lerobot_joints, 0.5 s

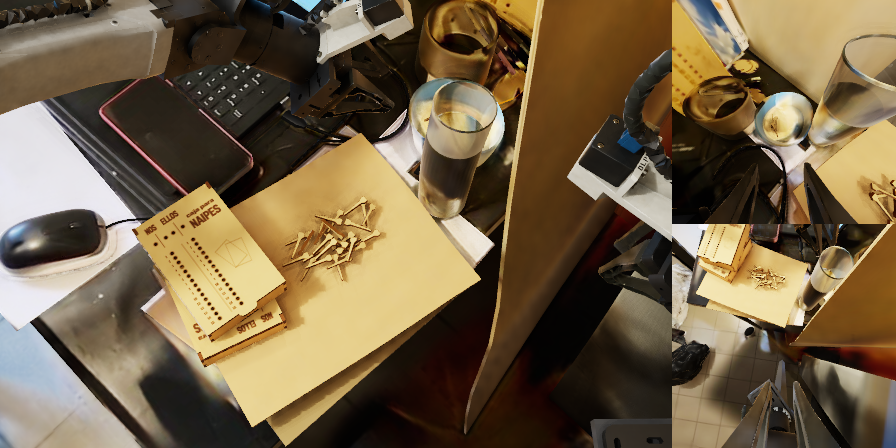R joints 46 46 61 -76 -4 -8, 114 -264 220, 29 40 -87, 82 -58 0, 24. L joints -46 135 109 -18 33 26, 359 -97 98, 2 -81 -59, -100 -5 3, 43. Camera -106 -52 748, 43 0 -90, 0 -100 0
{"right_j1.pos": 45.7, "right_j2.pos": 45.9, "right_j3.pos": 61.0, "right_j4.pos": -75.5, "right_j5.pos": -4.3, "right_j6.pos": -7.6, "right_grip.pos": 25, "left_j1.pos": -45.6, "left_j2.pos": 135.3, "left_j3.pos": 108.7, "left_j4.pos": -18.1, "left_j5.pos": 33.2, "left_j6.pos": 26.3, "left_grip.pos": 46}

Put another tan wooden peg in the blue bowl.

{"right_j1.pos": 45.7, "right_j2.pos": 45.9, "right_j3.pos": 61.0, "right_j4.pos": -75.5, "right_j5.pos": -4.3, "right_j6.pos": -7.6, "right_grip.pos": 25, "left_j1.pos": -43.4, "left_j2.pos": 128.5, "left_j3.pos": 103.9, "left_j4.pos": -19.8, "left_j5.pos": 34.6, "left_j6.pos": 27.9, "left_grip.pos": 54}
